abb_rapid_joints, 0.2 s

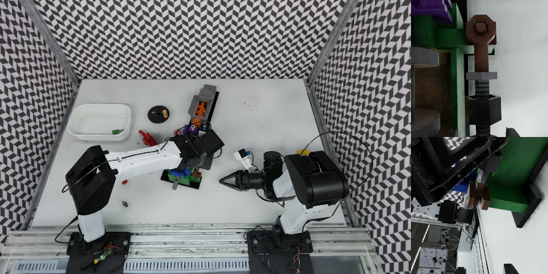R joints 8 97 11 51 -79 39, 190 -114 70, 3 99 -12, 25 -12 -96, 25. L joints -57 109 80 -39 -19 -38, 282 -35 80, 46 -13 -88, -28 -96 0, 35. Camera -119 -39 880, 52 -1 -85, -1 -100 1
T_ROB_R: MoveAbsJ [7.5,97.4,10.7,50.7,-78.9,38.6], vmax, fine, tool0;
T_ROB_R: g_MoveTo 25.3;
T_ROB_L: MoveAbsJ [-57.4,109.3,80.3,-38.9,-19.3,-37.6], vmax, fine, tool0;
T_ROB_L: g_MoveTo 34.9;

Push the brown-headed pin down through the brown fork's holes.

T_ROB_R: g_MoveTo 24.9;
T_ROB_L: MoveAbsJ [-57.6,109.0,80.4,-38.8,-19.8,-37.6], vmax, fine, tool0;
T_ROB_L: g_MoveTo 35.3;
